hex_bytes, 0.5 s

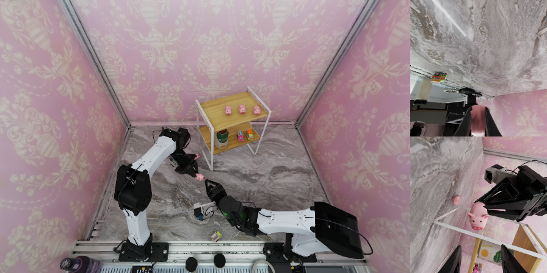R 12 733 327, -51 26 82, -28 -95 12, 47. L -50 753 387, 51 82 -28, 52 -3 85, 15. Camera 906, -1 77 63, 100 1 0

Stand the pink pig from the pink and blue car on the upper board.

8038038037FE80F7EB7F38028057FD8047F67F3FFF
